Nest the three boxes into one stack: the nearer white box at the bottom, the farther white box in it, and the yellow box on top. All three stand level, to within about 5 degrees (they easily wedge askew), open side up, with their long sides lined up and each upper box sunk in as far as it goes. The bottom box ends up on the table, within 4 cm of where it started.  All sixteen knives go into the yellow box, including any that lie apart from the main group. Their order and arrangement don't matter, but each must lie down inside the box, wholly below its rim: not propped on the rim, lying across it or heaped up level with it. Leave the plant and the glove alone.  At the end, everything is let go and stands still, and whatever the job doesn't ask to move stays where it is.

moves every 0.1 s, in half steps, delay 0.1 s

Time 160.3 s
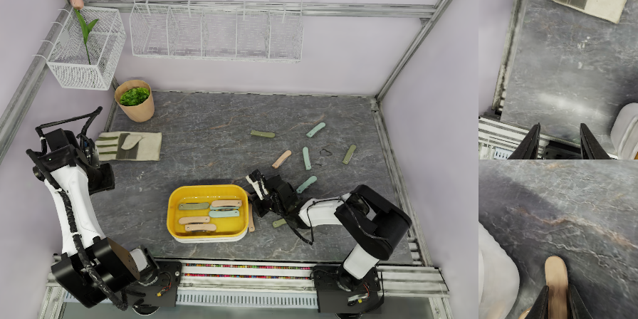C561 R514726339441569543572519567021 L404687330493597523595500530040

R555336458
R565340451
R566342449493498494490
R552346442492492493490
R537352434491486491490
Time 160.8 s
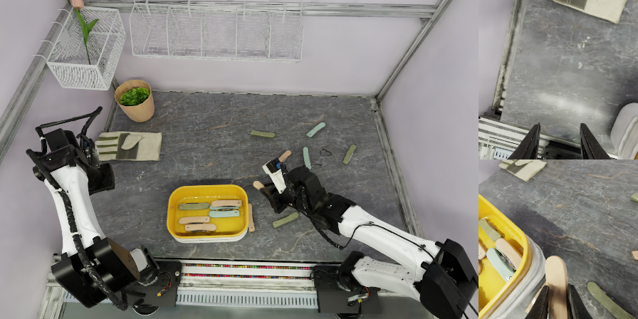C561 R523691333439563548572518567021 L404687330493597523595500530040

R468398433494466487490
R407438436499450485490
R356492440503436483490
R340518452507434486490
R339528464510436493490
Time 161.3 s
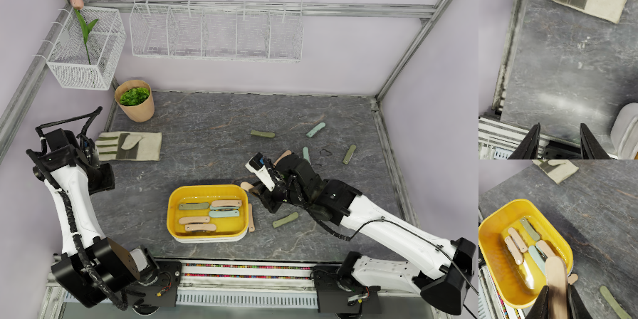C561 R506683324437573528552512584021 L404687330493597523595500530040

R331514472518434505490
R324508475519432513490
R321512472519430513490
R339524473518436514490
R359538474516442515490
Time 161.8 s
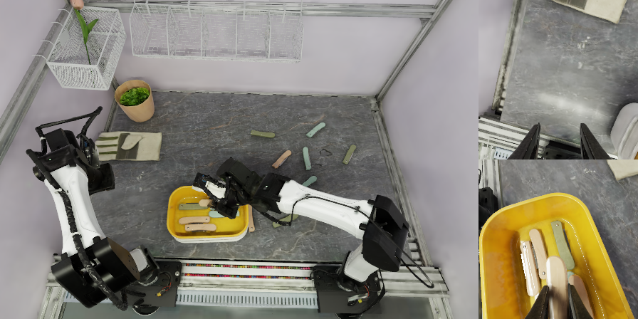C561 R474698320436577507517505598021 L404687330493597523595500530040

R405544477511456515490
R434542483507468514490
R456516488506480517490
R465498488504486518490
R474488488503488516490
